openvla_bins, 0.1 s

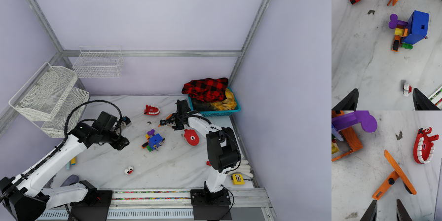R 37 84 922, -43 23 87, -15 -97 19, 27. L -225 148 747, 27 27 92, 77 51 -38, 75. Camera 883, 1 -62 -79

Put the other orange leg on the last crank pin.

129 128 129 126 127 133 73 134 128 130 128 129 130 212
